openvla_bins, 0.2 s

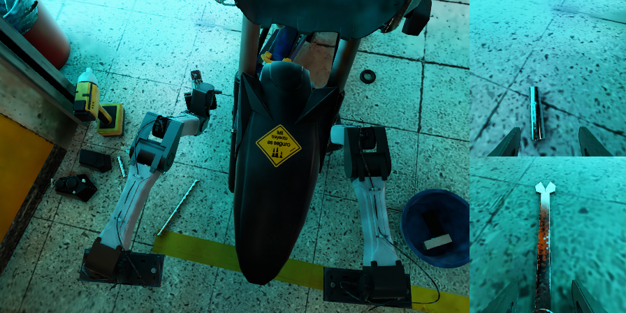R 192 -4 1194, -78 24 58, -7 -95 30, 54. L -125 -235 1217, -9 -57 81, 99 -16 0, 60. Camera 1165, -3 -28 -96

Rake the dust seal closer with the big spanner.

128 128 128 128 128 128 148 128 128 133 128 128 129 165
